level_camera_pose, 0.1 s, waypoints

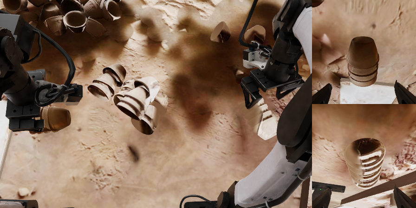R 324 580 278, 8 95 -29, 94 2 34, 90. L -237 575 231, -1 100 -1, 13 -1 -99, 91. Camera 681, 7 91 40, 100 -7 0
R581645320508595471594502534090 L441644308499600499513499401091

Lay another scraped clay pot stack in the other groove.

R582645320511595470593501537090 L441644308499600499514499401092
